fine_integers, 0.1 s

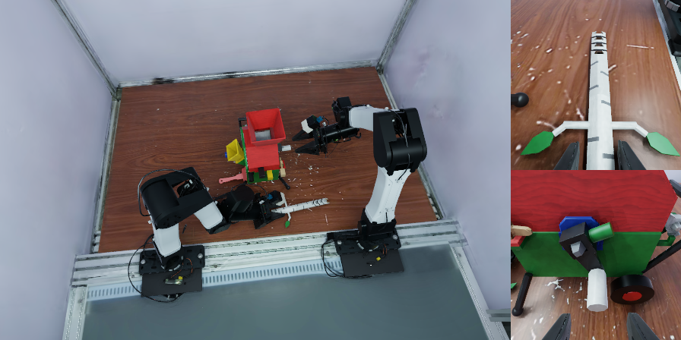R 320 -128 96, -4 94 -34, 100 5 0, 41. L 121 -44 14, 12 -87 -48, -99 -14 1, 28. Camera -199 45 936, 46 -2 -89, -9 -100 -2
32004,-12766,9580,-14176,-14806,-9968,4140,12060,-4361,1418,16941,-14712,9979,2817

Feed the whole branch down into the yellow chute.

32004,-12766,9580,-14181,-14796,-9956,4194,12066,-4920,1125,16812,-14708,10063,2720
